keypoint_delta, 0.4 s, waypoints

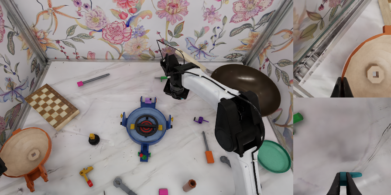R 150 651 487, 16 92 36, 92 0 -40, 11. L -474 597 145, -24 86 46, 77 -11 62, 4. Camera 696, 1 81 58, 100 -1 0

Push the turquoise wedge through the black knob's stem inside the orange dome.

R482460470476496504458498524 L545460532517502500520501512
